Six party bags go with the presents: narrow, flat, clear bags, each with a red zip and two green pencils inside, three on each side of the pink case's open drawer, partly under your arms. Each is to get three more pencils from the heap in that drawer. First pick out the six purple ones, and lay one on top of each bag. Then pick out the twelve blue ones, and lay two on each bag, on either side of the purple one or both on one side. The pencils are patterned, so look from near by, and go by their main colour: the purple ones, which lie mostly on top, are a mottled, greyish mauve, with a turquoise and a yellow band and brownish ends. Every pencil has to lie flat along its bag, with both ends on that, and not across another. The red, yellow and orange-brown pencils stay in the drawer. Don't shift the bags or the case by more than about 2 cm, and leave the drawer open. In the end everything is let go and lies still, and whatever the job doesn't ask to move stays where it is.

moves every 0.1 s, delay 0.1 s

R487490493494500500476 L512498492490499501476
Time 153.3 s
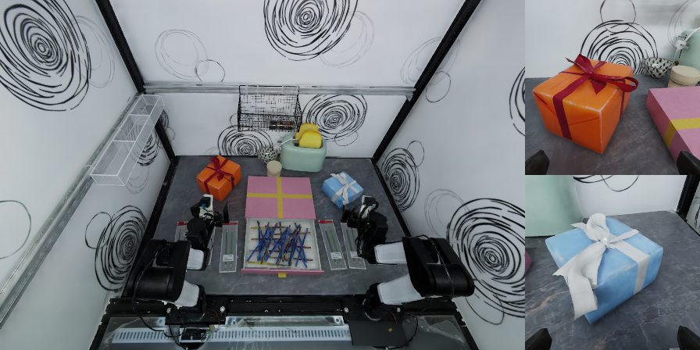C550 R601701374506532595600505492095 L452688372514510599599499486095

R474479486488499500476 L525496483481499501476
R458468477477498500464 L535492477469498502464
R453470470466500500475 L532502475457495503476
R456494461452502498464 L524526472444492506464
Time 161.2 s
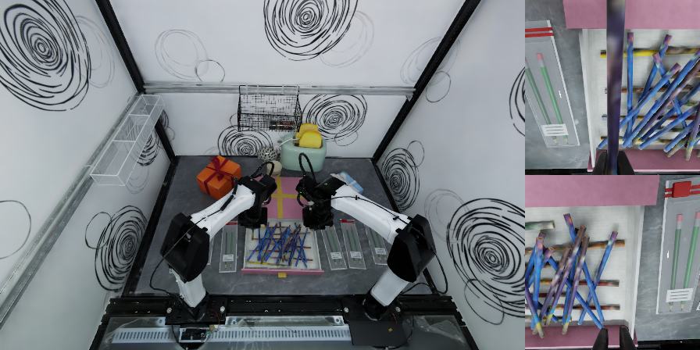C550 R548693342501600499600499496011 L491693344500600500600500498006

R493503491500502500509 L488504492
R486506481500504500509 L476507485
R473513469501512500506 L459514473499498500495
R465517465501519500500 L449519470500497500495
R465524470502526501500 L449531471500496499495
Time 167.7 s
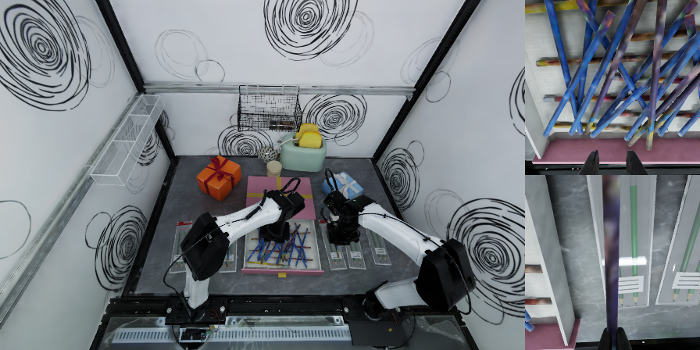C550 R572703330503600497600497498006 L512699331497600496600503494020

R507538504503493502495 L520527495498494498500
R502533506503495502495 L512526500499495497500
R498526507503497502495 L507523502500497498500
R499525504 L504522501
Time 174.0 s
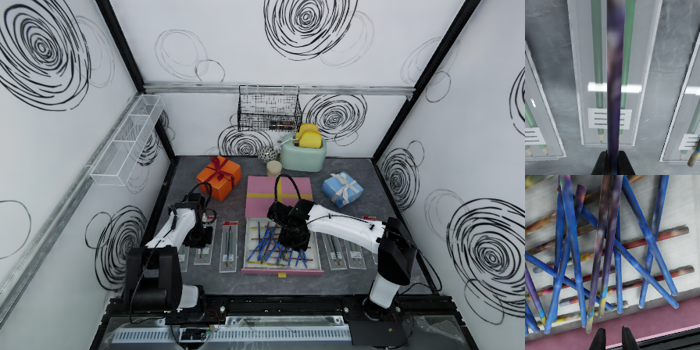C550 R527702327501600500593499462015 L441710332499600497600501504006

R496523498501511499500 L499524510504503499495
R499521499500506499500 L500519508503501499495
R500519500500504499500 L500517506
R502515500 L500512505
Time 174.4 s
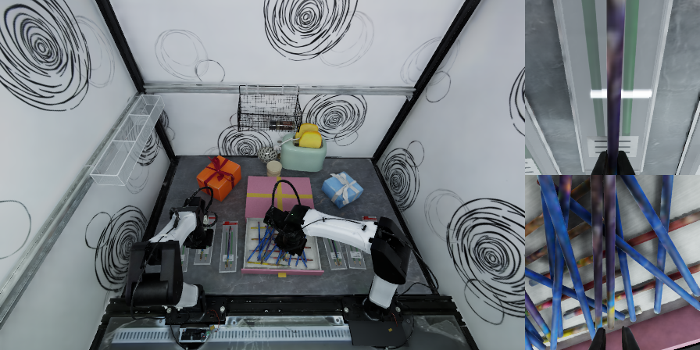C550 R524707326501600500588500453015 L441716334499600500600501500006

R503511499 L500509503
R503509499 L501507503
R504508499 L501507501
R505508498 L501507500
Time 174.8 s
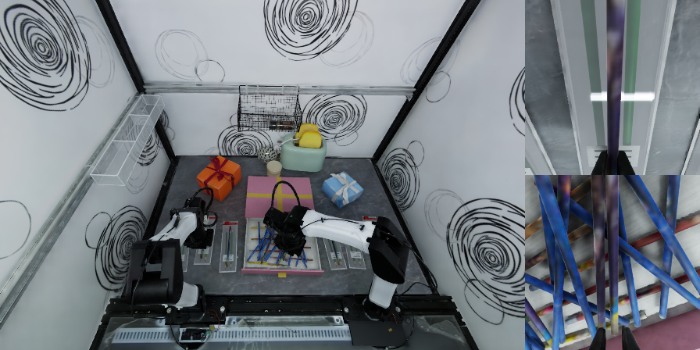C550 R524708326500600501587500451015 L441717335499600501600501500006

R505508498 L501507500
R504507498 L501506499
R502504499 L500503500
R501502500
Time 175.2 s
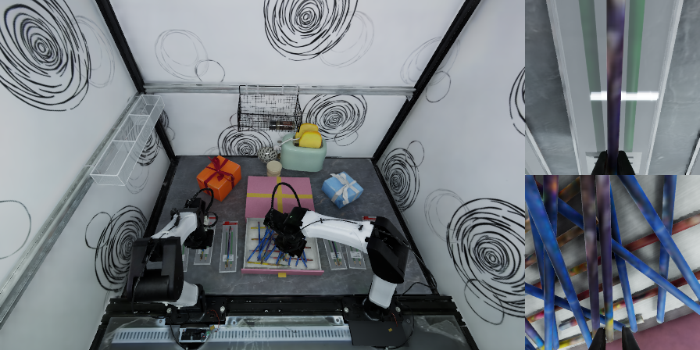C550 R525710326502600500587499451015 L440719335499600500600501500006

hold
hold
hold
R500504499
R500509498
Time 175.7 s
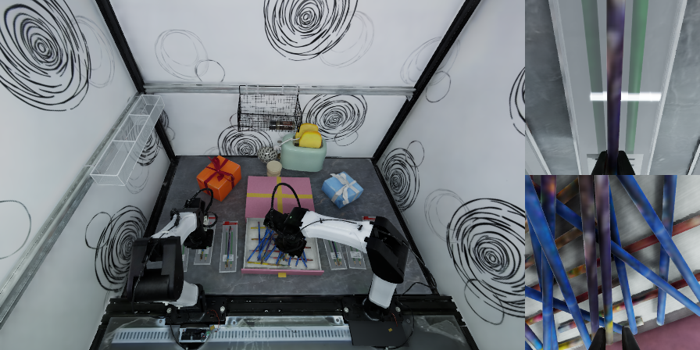C550 R525710326502600500587499451015 L440719335499600501600501501006

R500510498
R499509499
R498507501
R498507501
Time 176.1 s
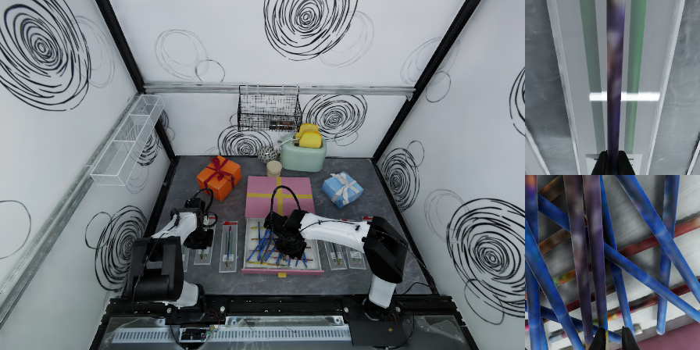C550 R525713325503600500587498451015 L440719335499600501600501500006

R499505501
R499503501
R499502501
R499502500
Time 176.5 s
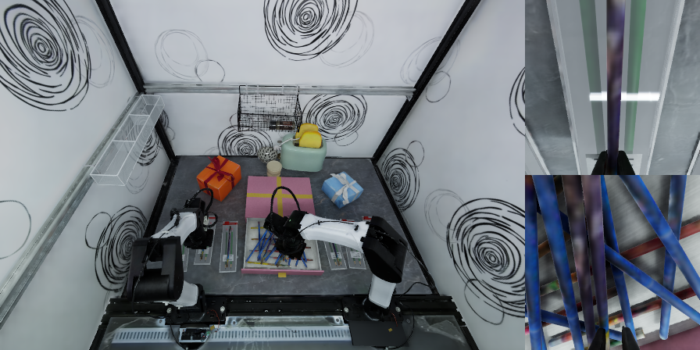C550 R525714325502600500587498451015 L440719335499600501600501500006

R499502500
R499502500
R500502500
R500502500
R500502500
R500502500
R500502500
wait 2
R500502500500500500485 L500500500500500500514
R500502500500500500485 L500500500500500500505
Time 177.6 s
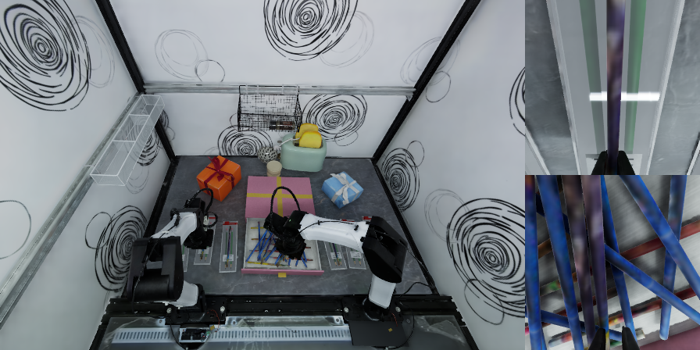C550 R525714326501600501587499451009 L440719335499600501600501500007

R503502499
R503502498
R503502498
R503502498
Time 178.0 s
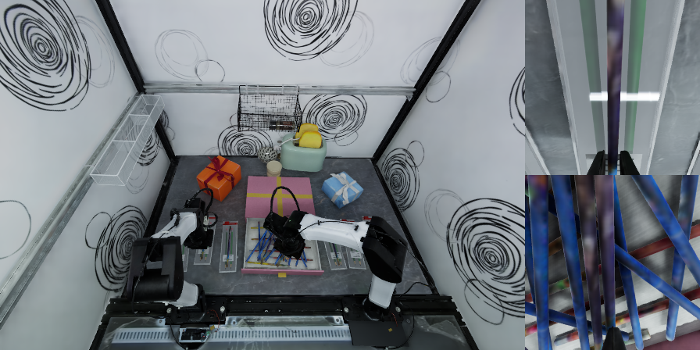C550 R524714326501600501587500451000 L440719335499600501600501500011

R503502499
R503497499 L500493500
R503492498 L500486500
R503483498 L504469502
R503474498 L507454505
R506458502499498499500 L525444508502501500500
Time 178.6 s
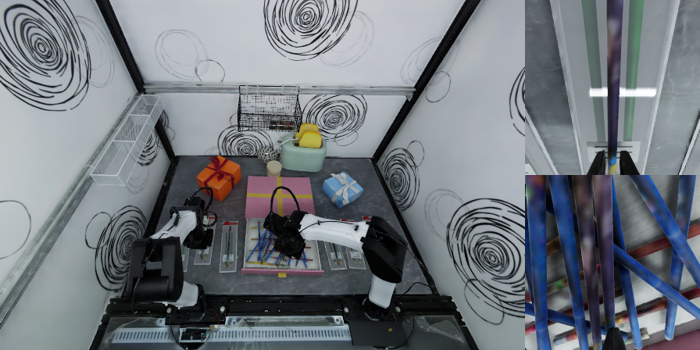C550 R525714325502600500587499451000 L441715334500600499600500500011

R506444507501496501500 L541443506
R516442515501485503500 L558454504
R529446521501475503500 L564465502497497500500
R541453527501469503500 L568478503496495500500
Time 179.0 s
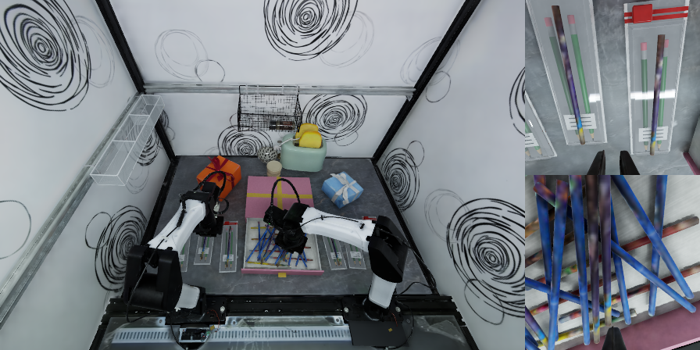C550 R527705328504600499590496456000 L455698340500600503600500493011

R544458530501465504500 L569486505496494501500
R539465528501468504500 L566490508498492501500
R534469525502472505500 L564492509499492500500
R524473519503478505500 L550494508500492500500
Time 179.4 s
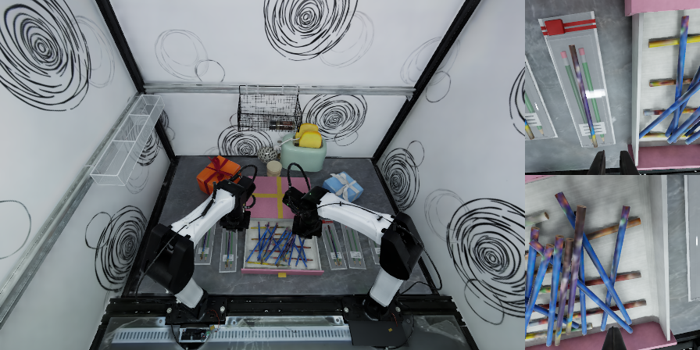C550 R542700337506600496598494479000 L479694342500600500600500491011

R517474516504482506500 L539495506500493500500
R508474510505487506500 L520496503500494501500
R502475506505491506500 L509496501500495501500
R498475503505494506500 L502497500501496501500
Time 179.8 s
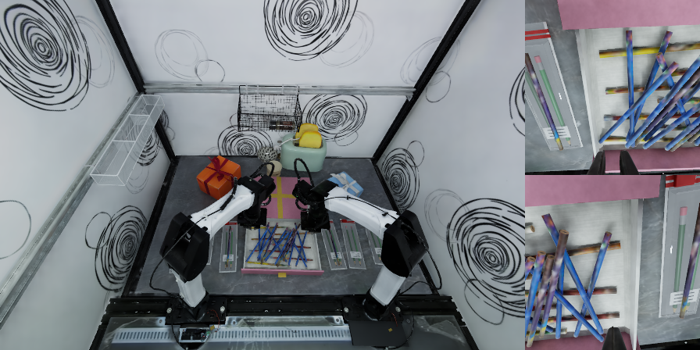C550 R549699341506600495600494493000 L491693344500600499600500494011

R498475503505496506500 L501497500501497501500
R498476503505498505500 L501497501
R498476503505498506500 L501497501
R497478503505499505500 L501497502
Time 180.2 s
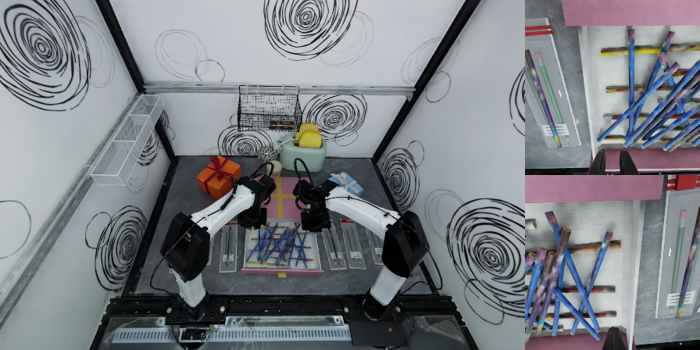C550 R549698341505600496600495496000 L491693344500600498600500497011

R497485502503500504500 L501498502
R498494500
hold
R499502500
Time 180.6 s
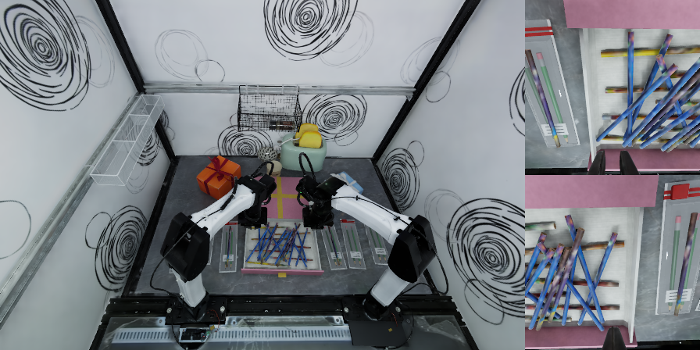C550 R548693342501600500600499497000 L491693344500600499600500498011

R500502500
R500502501
R500502501
R500502501
R499502500
R499502500
R499502501
R499502500
R506502500 L511505491501505499505
R513502500 L522509483503509499505
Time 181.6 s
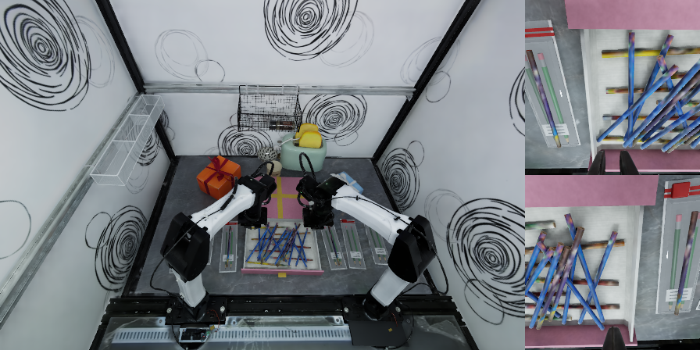C550 R548693342500600500600500496000 L491693344499600500600501497011

R522502500 L533521474507520498500
R528501498 L537529471512528496500
R527497497 L531533479514529494500
R524496497502497501500 L527531491515527492500
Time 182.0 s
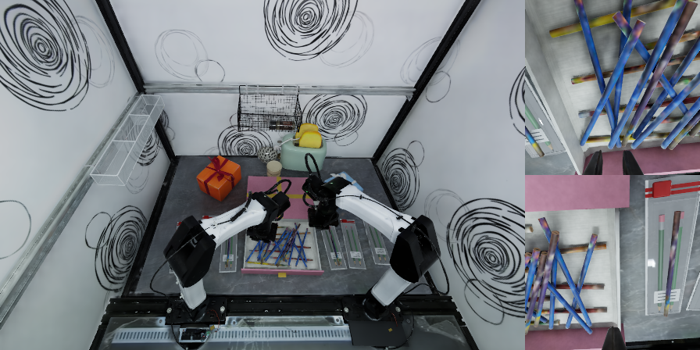C550 R555694342502600498600498494000 L500702333498600502597503475015

R519497498502497501500 L521524505513517492500
R517498498501497501500 L515519510510509493500
R511498498501497501500 L511508511507504494500
R506498497501497501500 L507504509505502495500
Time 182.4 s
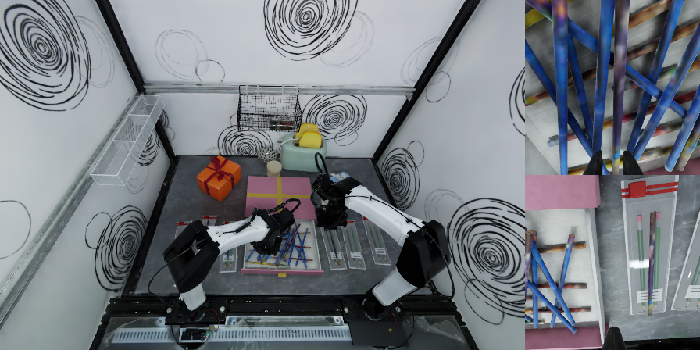C550 R561694342502600498600498495000 L504710330503599510591502459015

R502498497 L504501505503502497500
R501498497 L501502503502502498500
R501498497 L500502502
R501498497 L499502501
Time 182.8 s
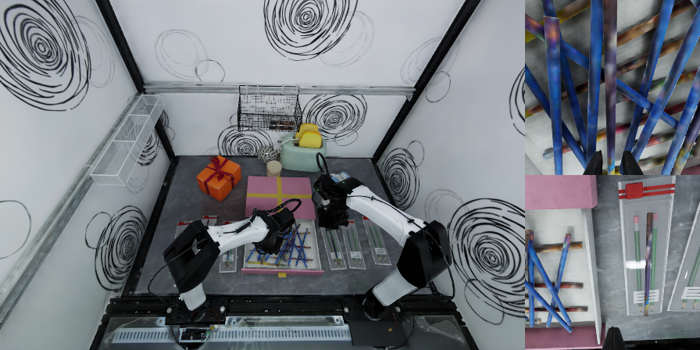C550 R562694342501600498600499496000 L506711332506599513591500458015

R501498497
R501499498
L500498501
L500497501
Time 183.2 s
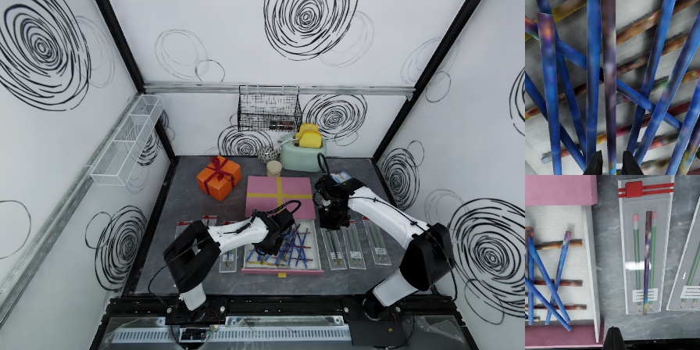C550 R562693341501600499600499497000 L506712331506599513590500457015

L500497501
L500497500
L500498500
hold
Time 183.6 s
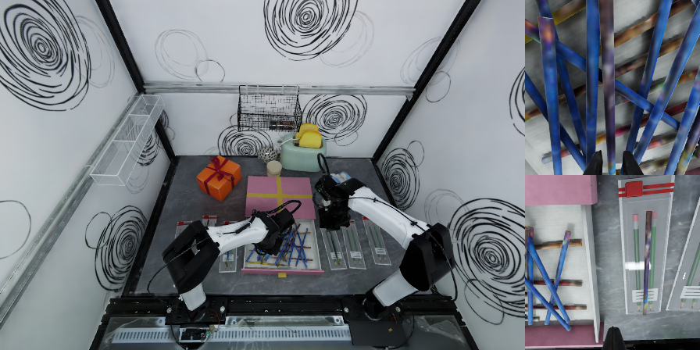C550 R562693341501600499600499497000 L506711332507599513590500456015

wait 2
L500505500500498501500
L501510501
L501513500
L501516500
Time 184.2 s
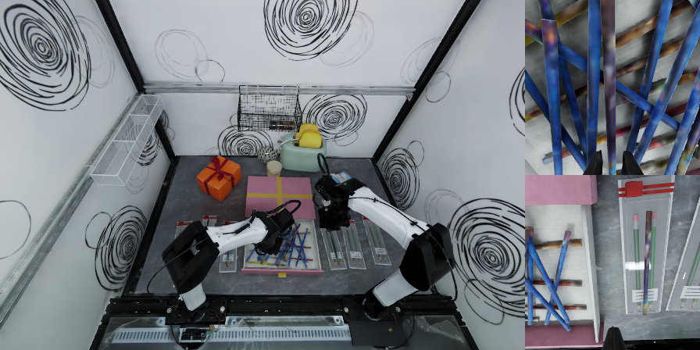C550 R562693341501600499600499497000 L506711332507599514590500457015

L501514500
L501512500
L501510500
L500509499
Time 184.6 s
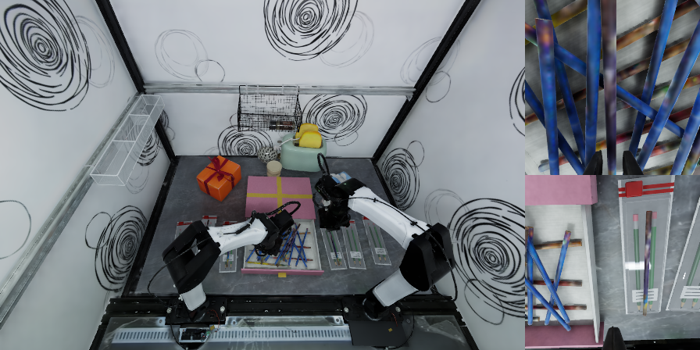C550 R562693341501600499600499497000 L506713332507599515590500457015

L500509499498498502500
L499509499498498502500
L499508499
L500504500
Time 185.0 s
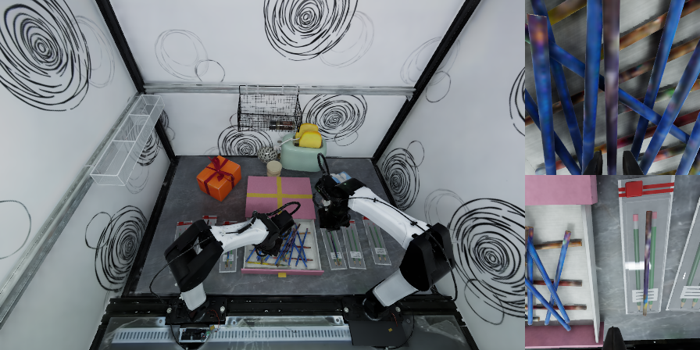C550 R562693341501600499600499497000 L506715332506599514591500458015

hold
hold
hold
L500500499500500500485
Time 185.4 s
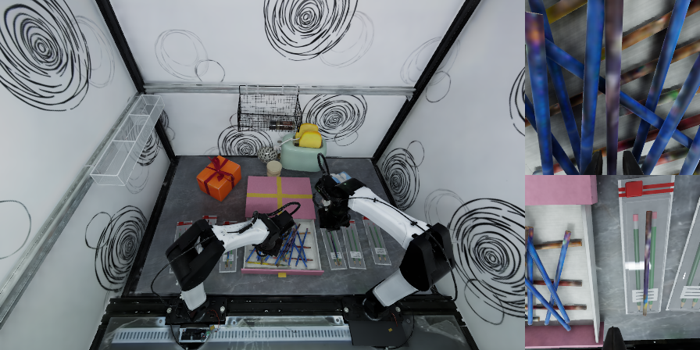C550 R562693341501600499600499497000 L506715332506599514591501459015

L500500499500500500485
L500500500500500500495
L500500500500500500495
L500500500500500500495
R496500500500500500514 L500493500
R492500501500500500510 L500487500
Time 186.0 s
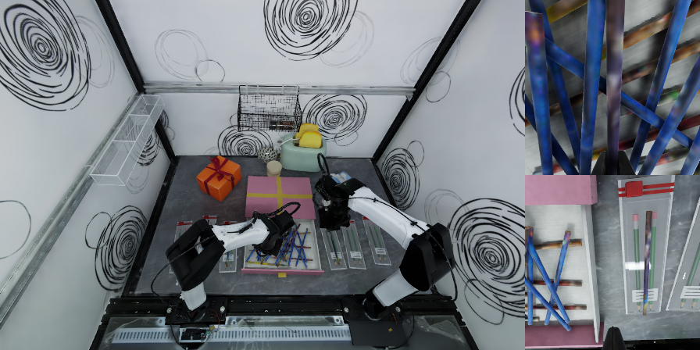C550 R562693341501600499600499497001 L506715332506599514591501459006

R487500501500501500507 L499472501
R483500502 L500457503
R479500504 L492443510497490499495
R478500505 L482436515493480500495
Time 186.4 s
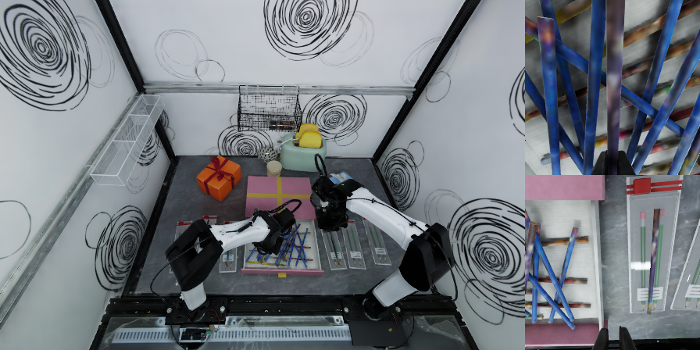C550 R559693341501600499600499498011 L507710333505599513591501459006

R479501505 L466447520489472502495
R480501504 L456461518486469503495
R482501504 L457481510485476504495
R484501504 L464492505487483504495
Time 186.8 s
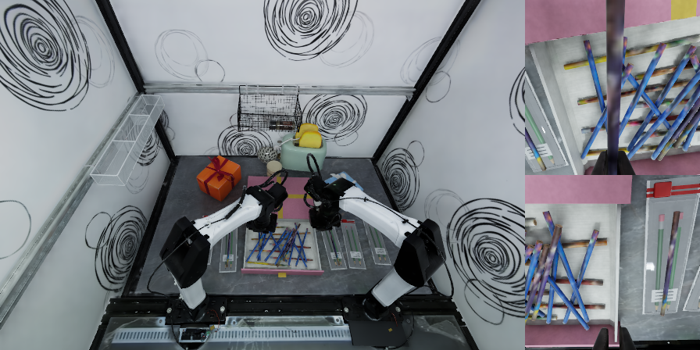C550 R553693341500600500600500498011 L498694344503600510599498486006

R486501504 L480497498490492502495
R487501503 L492495495494496500495
R490501503 L500494495496499499495
R493502502 L502493497
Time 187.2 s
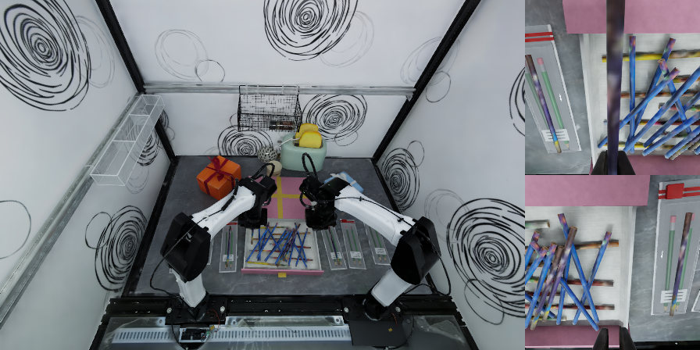C550 R550693342500600500600500498011 L491694345499600501600502497006

R496502503 L502494498
R496502503 L502494498
R496502502 L501496498
R496502503 L500497498
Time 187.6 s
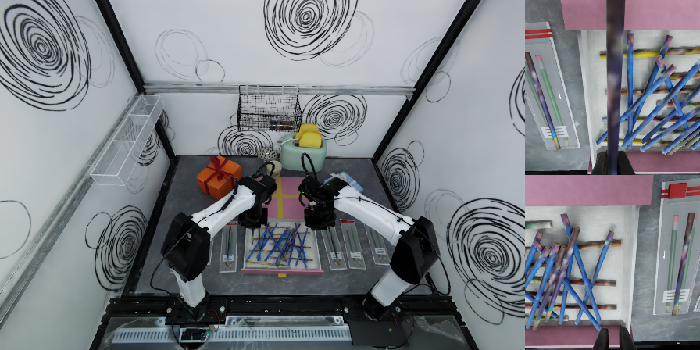C550 R549693342500600500600500497011 L492693344499600500600501497006

R497501502
hold
hold
hold
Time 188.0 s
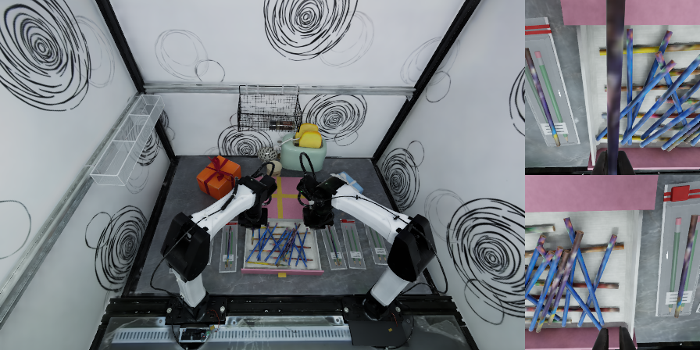C550 R548693343500600500600500496011 L492693343500600499600500497006

hold
hold
hold
hold
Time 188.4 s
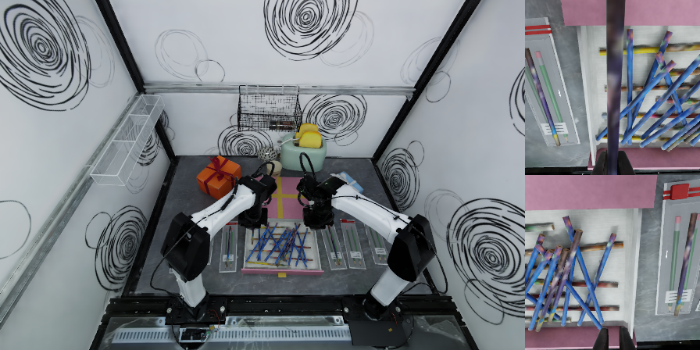C550 R548693343500600500600500496011 L491693344500600499600500497006

R496501497501500500505 L485501499
R492502494501501500505 L470502496
R487504490501503499500 L447505491501499500495
R485505489501505499500 L434503486
R482508487502508499500 L429503486503502499495
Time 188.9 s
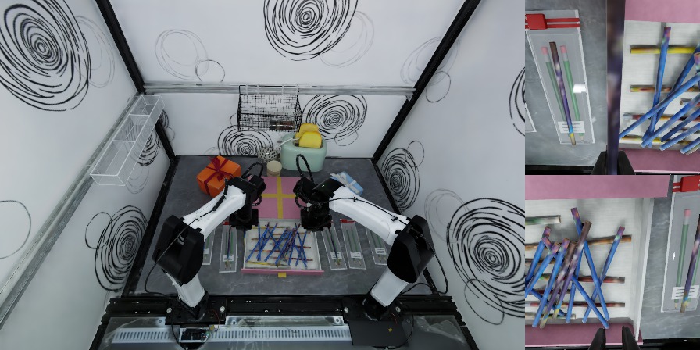C550 R545693340501600499600499496015 L480695342499600497600501502006

R480510486502510499500 L430505488503504499495
R479513485503513499500 L431509489503505499495
R480516485503516498500 L431512488502505500495
R481519485504519497500 L432515488503506500495
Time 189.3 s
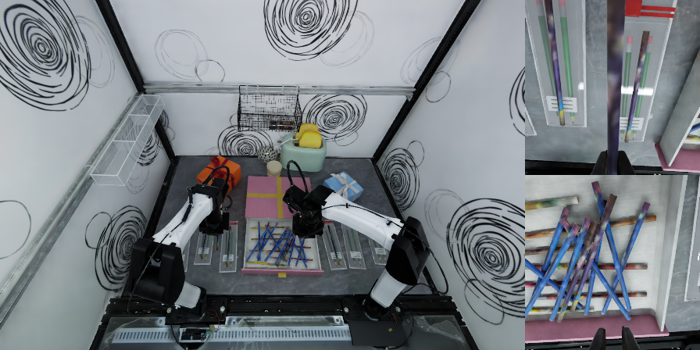C550 R537695334500600500599500490015 L455696338500600497600500509006

R481520487505521497500 L432516488503506500495
R483522488506523497500 L434521489503506501495
R485524490506524498500 L435525491503506501495
R489524494506522498500 L447530494503507501495
